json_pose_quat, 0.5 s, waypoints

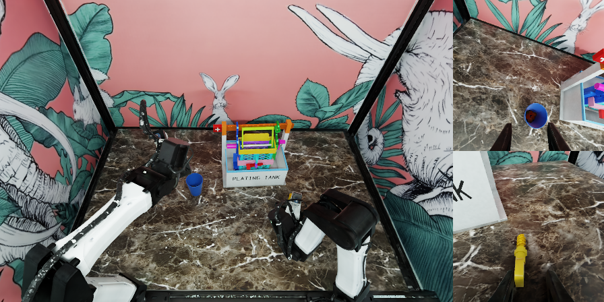R 324 -210 14, 86 -31 -40, -33 -94 2, 33. L 358 201 245, 78 8 -62, 26 -94 21, 35. Camera -136 48 887, 64 -1 -76, 0 -100 1
{"right": {"position": [0.324, -0.210, 0.014], "rotation": [0.099, 0.825, -0.137, 0.539], "gripper": 0.033}, "left": {"position": [0.358, 0.201, 0.245], "rotation": [0.037, 0.885, 0.164, 0.433], "gripper": 0.035}}

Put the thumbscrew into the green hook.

{"right": {"position": [0.331, -0.203, 0.016], "rotation": [0.083, 0.828, -0.129, 0.540]}, "left": {"gripper": 0.036}}
